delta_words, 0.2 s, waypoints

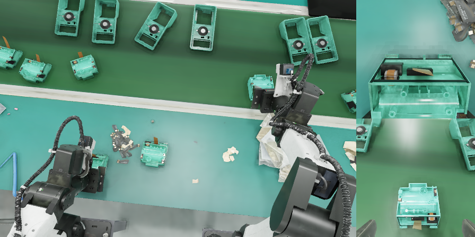R 293 774 371, -4 59 81, 100 1 4, 93. L -246 833 126, 5 93 37, 99 0 -14, 72. Camera 865, 1 94 33, 100 -1 0

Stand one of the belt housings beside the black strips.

R open 1 L left 1 down 5 near 4 tipnear 1 close 3
